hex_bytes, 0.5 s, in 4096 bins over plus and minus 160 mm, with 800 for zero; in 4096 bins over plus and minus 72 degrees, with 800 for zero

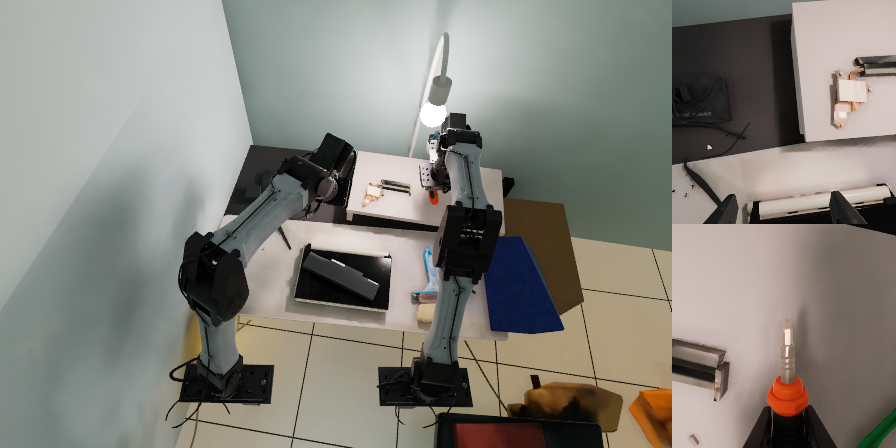R 257 819 610, -3 97 25, 100 2 4, 24. L -18 745 540, 13 85 50, 97 -1 -24, 62. Camera 931, -1 86 52, 100 1 0

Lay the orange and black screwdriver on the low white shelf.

7E87FF898808806804FFF80080080080080080055F
